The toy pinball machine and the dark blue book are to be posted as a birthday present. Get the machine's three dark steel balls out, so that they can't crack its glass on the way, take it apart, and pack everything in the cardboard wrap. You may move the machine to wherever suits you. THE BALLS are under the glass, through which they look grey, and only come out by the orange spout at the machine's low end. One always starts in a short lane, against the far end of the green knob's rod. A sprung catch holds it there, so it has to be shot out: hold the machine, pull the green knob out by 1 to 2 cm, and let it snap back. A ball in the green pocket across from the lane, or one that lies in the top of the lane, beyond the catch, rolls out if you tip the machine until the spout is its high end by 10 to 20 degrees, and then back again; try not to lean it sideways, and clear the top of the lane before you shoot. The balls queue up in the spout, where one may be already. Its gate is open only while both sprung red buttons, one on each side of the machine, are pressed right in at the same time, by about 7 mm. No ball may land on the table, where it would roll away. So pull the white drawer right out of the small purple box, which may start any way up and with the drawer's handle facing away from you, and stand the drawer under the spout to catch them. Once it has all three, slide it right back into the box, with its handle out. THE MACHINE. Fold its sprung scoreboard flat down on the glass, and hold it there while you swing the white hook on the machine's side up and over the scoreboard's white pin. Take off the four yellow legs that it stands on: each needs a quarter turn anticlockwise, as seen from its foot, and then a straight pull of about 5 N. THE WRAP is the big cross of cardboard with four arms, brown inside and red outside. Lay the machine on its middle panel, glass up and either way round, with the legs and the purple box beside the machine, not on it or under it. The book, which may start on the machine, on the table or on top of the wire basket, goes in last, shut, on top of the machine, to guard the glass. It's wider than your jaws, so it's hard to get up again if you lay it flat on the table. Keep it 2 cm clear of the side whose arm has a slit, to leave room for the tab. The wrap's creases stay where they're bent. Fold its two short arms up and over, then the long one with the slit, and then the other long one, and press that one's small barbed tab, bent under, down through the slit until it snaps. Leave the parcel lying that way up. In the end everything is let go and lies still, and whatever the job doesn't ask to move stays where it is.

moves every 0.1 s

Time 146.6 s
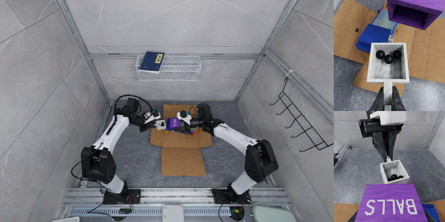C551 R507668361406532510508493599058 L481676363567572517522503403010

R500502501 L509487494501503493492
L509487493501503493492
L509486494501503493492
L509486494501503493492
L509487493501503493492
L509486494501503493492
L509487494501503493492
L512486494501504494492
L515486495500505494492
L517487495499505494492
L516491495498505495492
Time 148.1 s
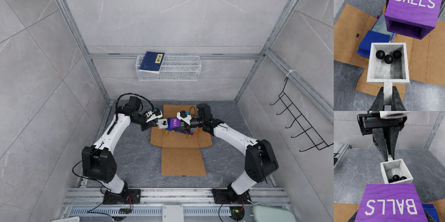C551 R507668361406532510508492599058 L484673363568571517520505402010

L508497494496503495492
L508497494497503495492
L508497494497503495492
L508497494497503495492
L508497494497503495492
L508497494497503495492
L508497494497503495492
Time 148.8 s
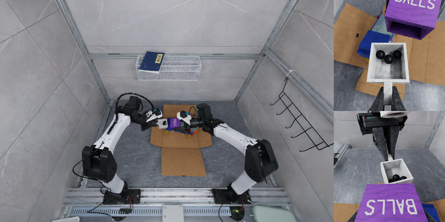C551 R507669361406532510508493599058 L484673363568571517519504402010

L508497494497503495492
L507497494497502495492
L506497495498502496492
L504498497499501498492
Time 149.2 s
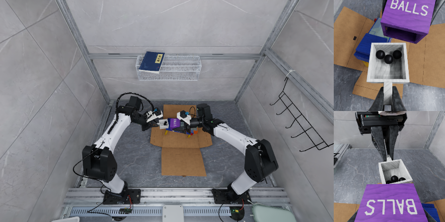C551 R507669361406532510508493599058 L485672362571569514518502402010

L502499498
L502499498
L501499498
L501499498
L501499498
L501499499
L501499498
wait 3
L501500499
hold
L503500498
L506499498
L506499498
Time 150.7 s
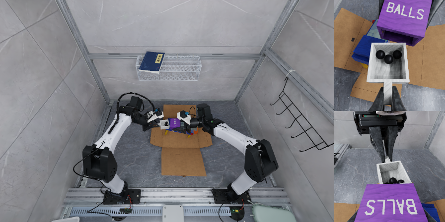C551 R507669361406532510508493599058 L487672361571569513517501401010

L506498499
L506497500
L505497501
L506496502
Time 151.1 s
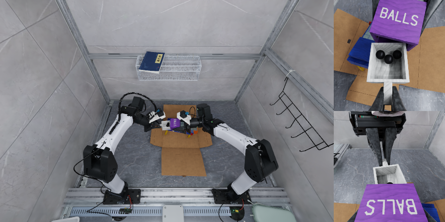C551 R507669361406532510508493599058 L489672360571569511516499401010

L506495503
L506495503
L505493501503499500492
R499499498 L504491498503500500492
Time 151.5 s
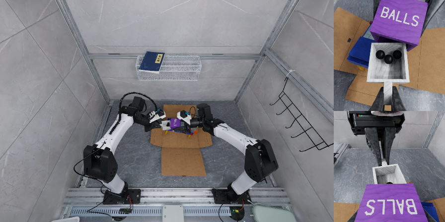C551 R508669362406533511509493599058 L490672360571570511518498402010

R499499498 L504490496503500500492
R499499498 L504488494504501500492
R498499498 L503486491504501500492
R498499498 L503485490504501499492
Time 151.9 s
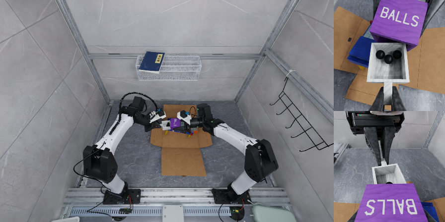C551 R508669362406533511509493599058 L490672360570570512518498402010

R499499498 L503484488503501499492
R499499498 L503484487503501499492
R498499498 L503486488
R499499498 L503486487
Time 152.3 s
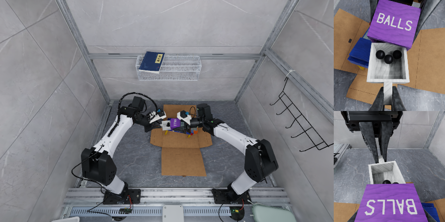C551 R507669361406532510508493599058 L490670358570570513519500402010

L502486486
L502487486
L502487487
R500501502 L502488488
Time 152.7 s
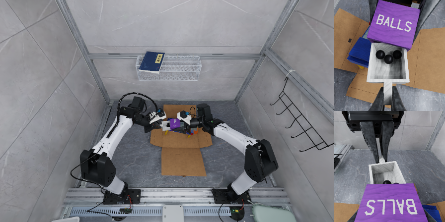C551 R507668361405531508506493600058 L490669357569571513519500402010

R501501503 L504490491502504495492
R501501503 L505491492503507493492
R501501503 L506492494503510490492
R501501504 L507493495503512488492
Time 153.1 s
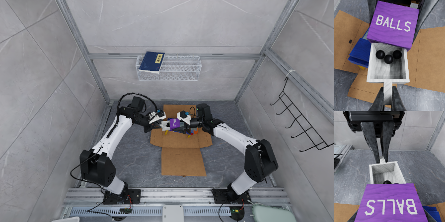C551 R507668360405531508506492600058 L489669357570570513517502401010

R502502504 L510495496503514486492
R503503503 L512496496502515485492
R502503503 L511496496503515485492
R502502503 L512495496503515485492
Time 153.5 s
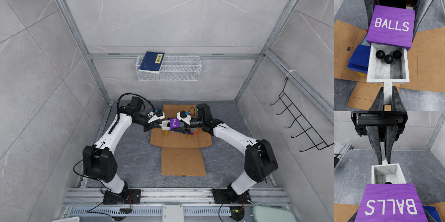C551 R507668361405531508506492600058 L490670359576565508509502400010

R502502503 L512495495503515485492
R502502502 L512494495502515485492
R502501502 L512493495502514485492
R502500502 L511493495502514485492
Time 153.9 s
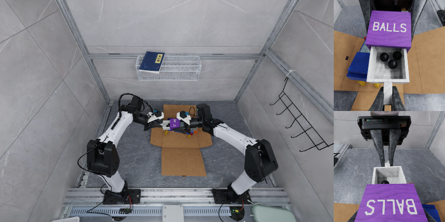C551 R507669361406532509507493599058 L491672361582557501498505400010

L512492494501512487492
L512492494500509489492
L512492495499507491492
L512493495499505493492
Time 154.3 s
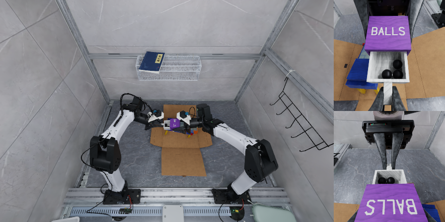C551 R507669361406532509507492599058 L493672362585552497492507401010

L514493496499505493492
L514494496499504494492
L515495497498504494492
L515495498498503495492
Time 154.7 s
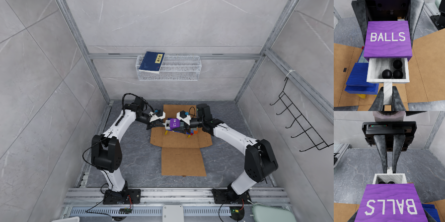C551 R507669361406532510508492599058 L495672362586551496491507401010

L515495498499503495492
L514496499499502496492
L514497499499502496492
L513498499499502496492
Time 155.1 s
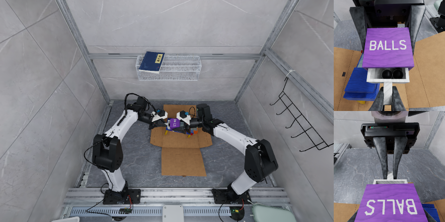C551 R507669361406533510508492599058 L499672362587550494489507401010

L513498499499502497492
L513498499498502497492
L513498499499502497492
R499499498 L513497499499502497492
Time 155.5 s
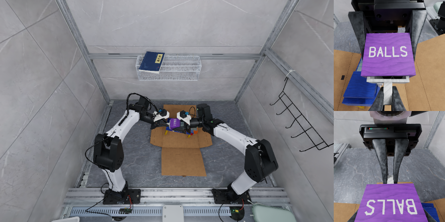C551 R507669362406533510508492599058 L502672362587549494489507401010

L513497499499503497492
L514497498499503497492
R499499498 L515497498500503497492
R498499497 L515497497500503497492
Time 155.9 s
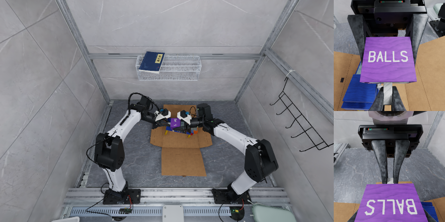C551 R508669362406533511509492599058 L503671362587548493489506401010

R498499497 L513497497500503497492
R497499496 L512497497501503497492
R497499496 L511497497501503497492
R497499496 L511497497501504497492
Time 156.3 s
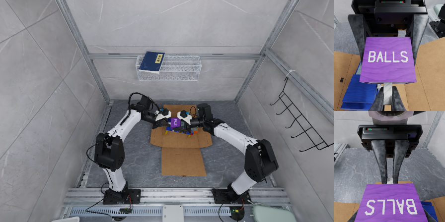C551 R508669363406533511509492599058 L504671362587548493489506401010

R497499496 L511497497501504497492
R497499496 L511497497501504497492
R497499496 L511497496501504497492
R496499495 L510497496501503497492
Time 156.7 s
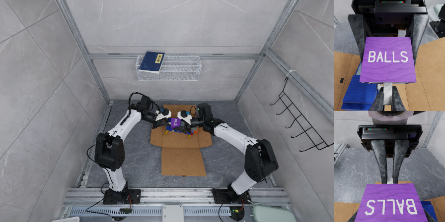C551 R508669363406533512510492599058 L504671363587548493489506401010

R496499495500498501537 L502499498501502499492
R496499496500498501537 L494502501500500500492
R509495495500499501523 L494502501
R525492498 L494501502
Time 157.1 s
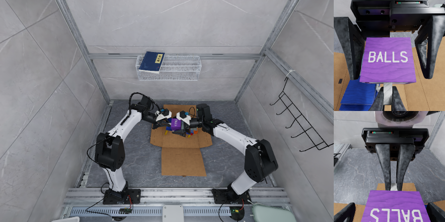C551 R507669361406532509507492599093 L504671362587549492488505401010

R536489497 L485504503
R543487496 L475506504
R535504504497500494500 L471507505
R525521512494499489500 L472507503
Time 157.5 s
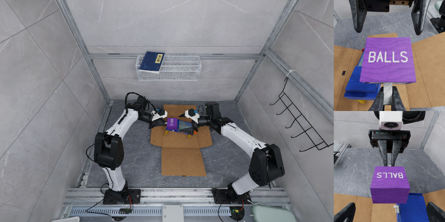C551 R518665363406532512509489599093 L497673364587550494490505401010

R518534521492499485500 L477506500
R514533515491500488500 L486503497
R517538516490501486500 L480504503499499501492
R519538519491502485500 L474505508497495504492
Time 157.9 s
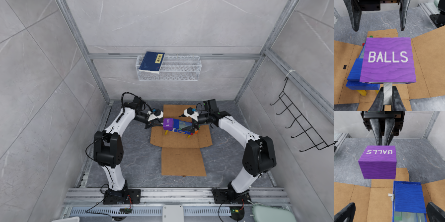C551 R520672368410542508506493600093 L492675365586550494490505401010

R521540528492503483500 L465508514496491507492
R519536519492503486500 L472509511496493507492
R520538516491503484500 L471513510496493509492
R520537517491502484500 L469515511495492510492
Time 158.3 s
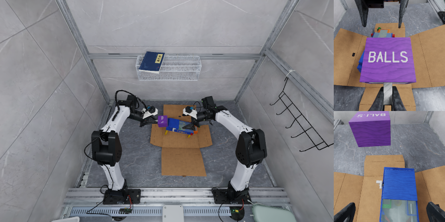C551 R523679375415552507506496600093 L484675369585553500498504400010

R520538522492503484500 L465516512495491511492
R520536516491503486500 L469515511496492510492
R518532505492503489500 L472514509496493510492
R514525500493502492500 L477513506495494509492
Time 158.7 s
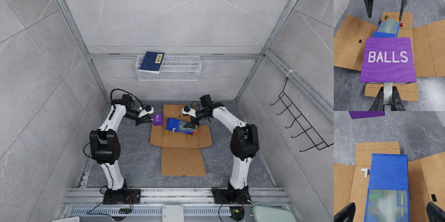C551 R526687382421561506507498600093 L476677374580559506506502400010

R512521499495502494500 L478512506495495508492
R511521499494502495500 L478512505495495508492
R511522499494502496500 L480512504495495507492
R510523499494502496500 L483511502496496506492
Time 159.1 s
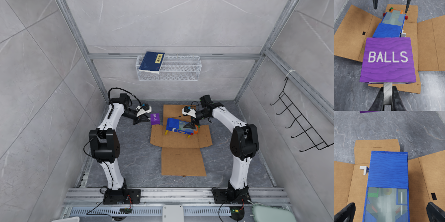C551 R526688382422562507507498600093 L471678376577563508509501400010

R510523499494502496500 L485510502496496506492
R510522500494502496500 L485510502496496506492
R510522500495502496500 L484510503496496506492
R510521500495502496500 L485509502496496505492
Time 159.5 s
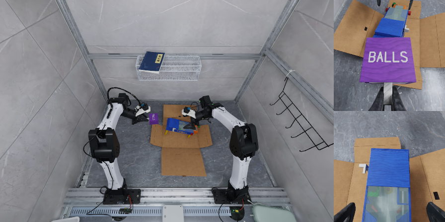C551 R526690382422563506507499600093 L469679377575565509512501401010

R510519500495502496500 L488509501496497504492
R510517500495502497500 L491508499496497503492
R510517500495502497500 L493507499496498503492
R510516500495502497500 L493507499496498503492
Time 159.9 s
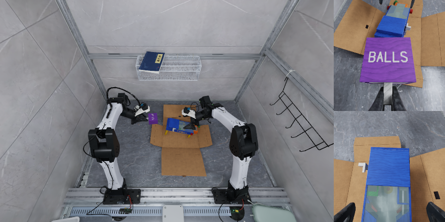C551 R526691382423563506506499600093 L468679377575566510513500401010

R509516500495502497500 L493507499496498503492
R509516500495502497500 L493507498497498503492
R510516500495502497500 L493507498497498503492
R510516500495502497500 L493507498497498503492
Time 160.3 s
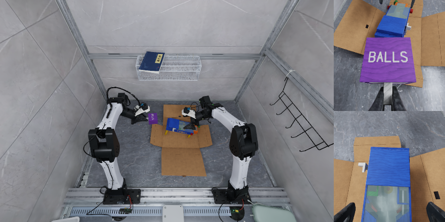C551 R526691382423563506506499600093 L468679377574566510513500401010

R509516500495502497500 L493507498497498503492
R509516499495502497500 L493507498497498503492
R510515500495502497500 L493507498497498503492
R509516500495502497500 L494506498497499502492
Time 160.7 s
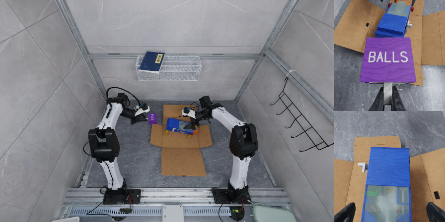C551 R526691382423563506506499600093 L467680378573567510514500401010

R510516500495502497500 L496505498497499501492
R509515499495502497500 L498504498
R509515499495502497500 L500504498
R509515499495502497500 L500503498
R510515499495502497500 L500503498
R509515499495502497500 L500503498
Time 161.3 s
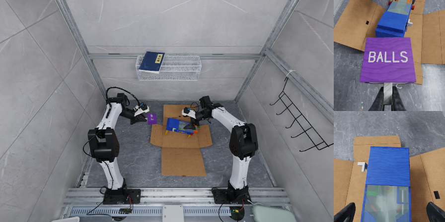C551 R527691382423563506507499600093 L466680377573568510514499401010

R509514499495502497500 L500503498
R507513498495502497500 L500503498
R507512498495502497500 L500503499
R507512498495502498500 L500503499
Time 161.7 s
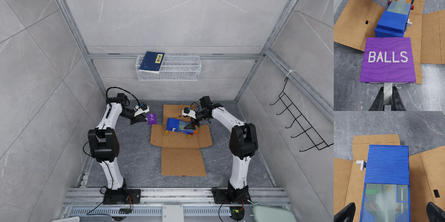C551 R527692382423564506507499600093 L466680377573568510514499401010

R507512498495502498500 L500503499
R507512498495502498500 L500502499
R506511498496501498500
R506511498496502498500
R506511498496502498500
R506511498496502498500
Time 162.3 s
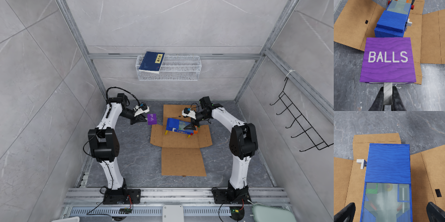C551 R527693382423564506507500600093 L466681377573568509514498401010

R506509499496501498500
R506508500496502498500
R506508499496501498500
R505507499497501498500
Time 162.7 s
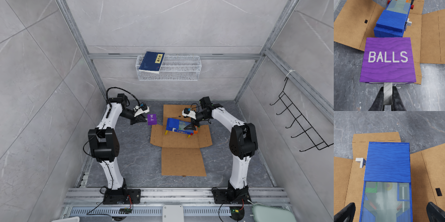C551 R528693382423564506507500600093 L466681377573568509514498401010

R505506499497501498500
R505506499497501498500
R504506498497501499500
R504506498497501499500
R504506498497501499500
R504506499497501499500
R504505499497501499500
R504505499497501499500
R504505498497501499500
R503505498497501499500
R503505498497501499500
R503505498497501499500
R503505498497501499500
R503505498497501499500
R503505498497501499500
R502504498
R501504498
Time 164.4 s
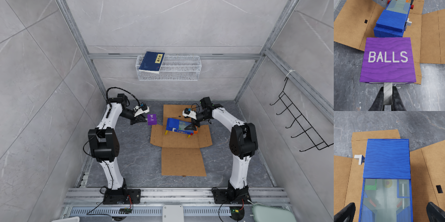C551 R529694382424565505508502600093 L466681377573568509514497401010

R500502498
R500501499
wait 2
R500500496500502499500
R500500494501504499500
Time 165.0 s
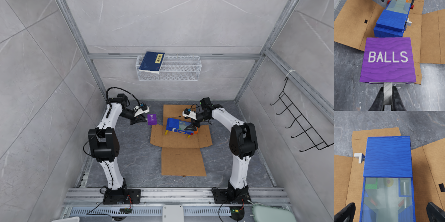C551 R529697381425566504510505599093 L466681377573568509514497401010

R499498495502503499500
R498487500505502500500
R497476506508501502500
R496476505508500502500
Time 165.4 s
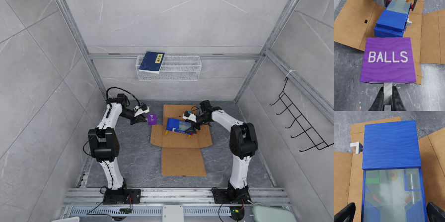C551 R530700379426568504513508599093 L466681377573568509514497401010

R496478504508500502500
R496478504508500502500
R496478503508500502500
R496478503507499502500
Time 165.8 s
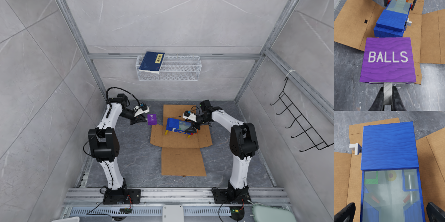C551 R530700380426567505513507599093 L466681377573568509514497401010

R497479502507499502500
R496480502507499502500
R496480502507499502500
R496480502507499502500
R496480502507499502500
R496480502507499502500
R497482502506499502500
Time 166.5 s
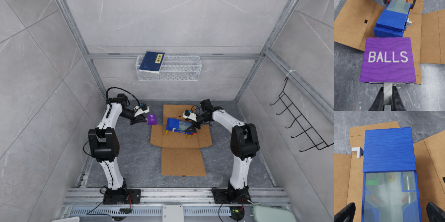C551 R530697380426567507513504599093 L466681377573568509514497401010

R497488501504499501500
R497495500
R497499500
R498499500
R498499501
R498499501
R498499501
R498499501
R498499501
R498499501
